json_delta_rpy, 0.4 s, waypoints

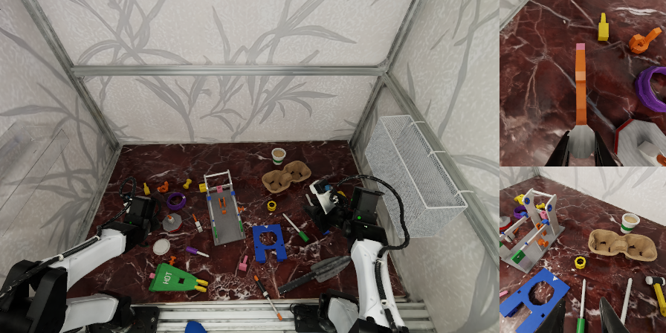R 283 -262 200, 67 55 -50, 63 -77 0, 35. L 296 303 72, 57 31 -77, 50 -86 3, 23. Camera -121 -72 892, 63 0 -78, -1 -100 0

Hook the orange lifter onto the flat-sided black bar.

{"left": {"position": {"x": -3.3, "y": -61.8, "z": 149.9}, "rotation": {"roll": 0.0, "pitch": 2.2, "yaw": -0.8}, "grip": 0.00}}
